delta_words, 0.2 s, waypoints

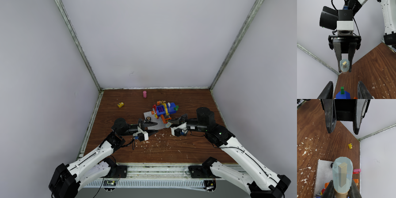R 116 609 325, -86 40 32, -10 -75 65, 23. L 27 594 292, 100 -6 6, 8 75 -66, 38. Camera 910, -1 77 64, 100 2 0

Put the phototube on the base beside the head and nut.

R left 1 up 5 tipaway 1 close 13 L right 8 up 3 away 6 tipaway 1 ccw 1 tipright 1 close 1
